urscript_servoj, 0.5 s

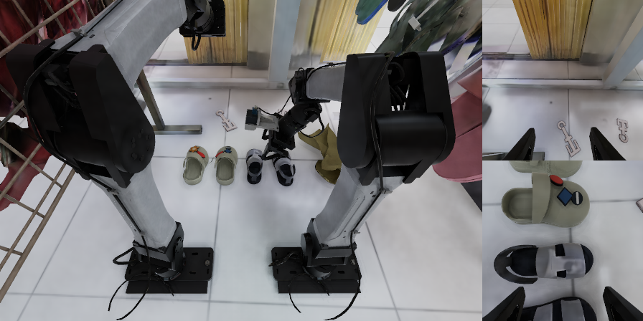R joints 3 97 64 -52 -30 -82, 308 -70 83, 6 51 -86, 100 -8 2, 77. L joints -13 98 104 -38 -11 -7, 493 86 340, 86 0 -52, 0 -100 0, 55. Camera -113 -1 561, 61 1 -79, 0 -100 -1
servoj([0.0437, 1.6956, 1.1231, -0.9107, -0.5294, -1.4387]) # right
rq_move(47) # right
servoj([-0.2318, 1.7128, 1.8110, -0.6585, -0.1980, -0.1254]) # left
rq_move(106) # left

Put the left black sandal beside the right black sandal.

servoj([0.0958, 1.3886, 1.1610, -0.9827, -0.2963, -0.6867]) # right
rq_move(44) # right
rq_move(103) # left
